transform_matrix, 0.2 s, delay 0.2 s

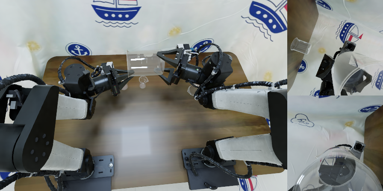R 311 -48 204, 41 91 0, 3 -1 -100, 87. L 297 50 164, 36 -93 -3, 36 11 93, 8. Camera -7 50 607, 43 -8 -90, -8 -100 5
right matrix: 0.909 0.033 0.415 0.311 -0.415 -0.012 0.910 -0.048 0.035 -0.999 0.003 0.204; gripper: 0.087
left matrix: 0.858 0.362 0.365 0.297 0.349 0.110 -0.931 0.050 -0.377 0.926 -0.032 0.164; gripper: 0.008

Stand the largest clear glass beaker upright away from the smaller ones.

right matrix: 0.907 0.017 0.420 0.312 -0.420 0.000 0.908 -0.049 0.016 -1.000 0.007 0.204; gripper: 0.094
left matrix: 0.873 0.332 0.357 0.297 0.347 0.090 -0.933 0.049 -0.343 0.939 -0.037 0.164; gripper: 0.000
